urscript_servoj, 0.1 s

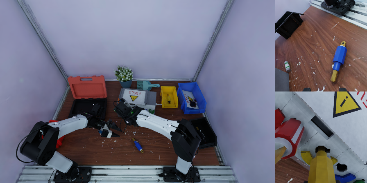R joints 54 101 79 -42 39 7, 324 -44 151, 69 -11 -71, 40 -77 50, 26. L joints -24 91 46 -28 69 107, 191 50 124, -27 -90 -34, -73 42 -54, 31. Camera -117 -69 877, 64 1 -77, 0 -100 -1
servoj([0.9380, 1.7623, 1.3732, -0.7391, 0.6726, 0.1167]) # right
rq_move(183) # right
servoj([-0.4117, 1.5900, 0.7986, -0.4858, 1.2075, 1.8644]) # left
rq_move(167) # left

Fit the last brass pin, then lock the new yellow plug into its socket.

servoj([0.9281, 1.7649, 1.3683, -0.7170, 0.6670, 0.0983]) # right
rq_move(214) # right
rq_move(166) # left
